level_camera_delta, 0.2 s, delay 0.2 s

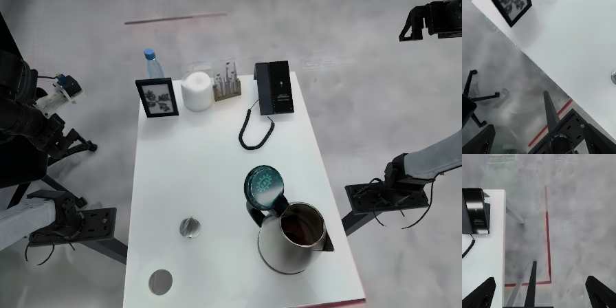R 454 416 569, -5 87 49, 99 0 10, 95. L -366 519 355, 24 91 33, 76 3 -65, 95. Camera 779, 0 86 50, 100 0 0

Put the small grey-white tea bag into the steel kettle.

L538525467499528499500
